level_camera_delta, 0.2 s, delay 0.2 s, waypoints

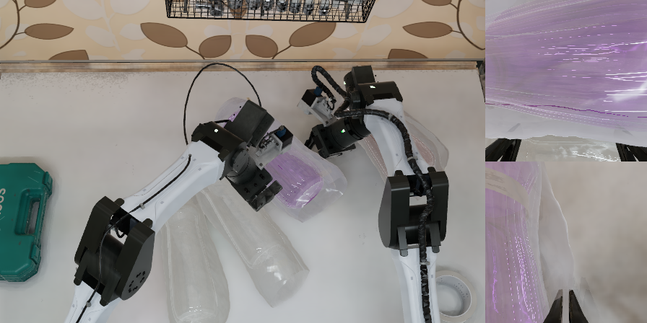R 133 1109 626, -64 76 -4, 66 58 48, 6. L 22 1073 545, 27 94 20, 62 -1 -78, 95. Camera 1137, 0 88 48, 100 0 0

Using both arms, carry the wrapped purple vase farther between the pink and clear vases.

R520410520524510503501 L490430480503500497500
